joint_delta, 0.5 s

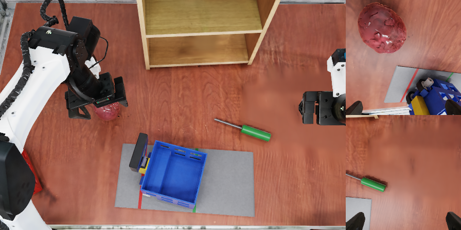R joints -2 74 71 -62 -1 -2, 300 -311 211, 42 0 -91, 1 -100 0, 93. L joints -13 109 94 -77 15 -27, 327 180 138, -10 -24 -97, 25 -95 21, 94. Camera 22 22 855, 37 0 -93, 0 -100 0

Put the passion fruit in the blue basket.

R500500500500500500501 L493557530539394687501
